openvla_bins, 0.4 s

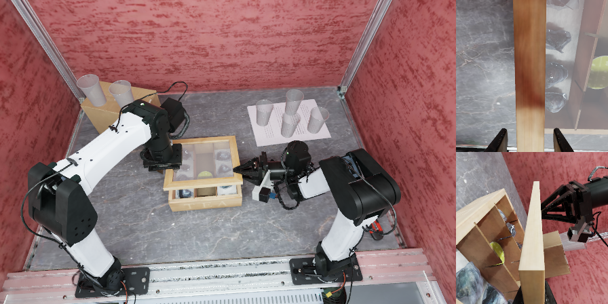R 29 61 786, -100 4 4, -6 -79 -61, 12. L -178 54 777, 0 55 83, 100 -7 5, 40. Camera 821, -1 -55 -83

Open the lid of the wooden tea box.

128 124 125 120 128 127 31 99 114 113 145 126 129 128
